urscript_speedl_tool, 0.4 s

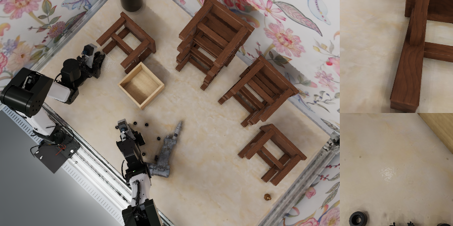R -175 1133 81, -29 58 76, 94 1 35, 14. L -295 1130 391, 47 44 76, 86 -3 -51, 26. Camera 1146, 0 99 13, 100 0 0

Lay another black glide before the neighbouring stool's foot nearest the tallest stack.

speedl(in_tool([-0.003, 0.000, -0.002, 0.01, -0.02, 0.01]), a=5) # right
rq_move(232) # right
speedl(in_tool([0.003, 0.000, -0.005, 0.00, 0.00, 0.00]), a=5) # left
rq_move(184) # left
